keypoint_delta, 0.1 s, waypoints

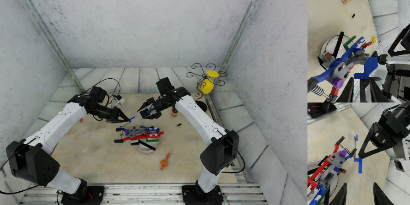R -62 507 366, -82 57 -6, -45 -59 67, 42. L -148 545 355, 82 58 0, 55 -78 -30, 22. Camera 792, 0 75 66, 100 0 0

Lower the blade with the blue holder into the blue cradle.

R500500500501503500497496505 L499498498490514505515480492
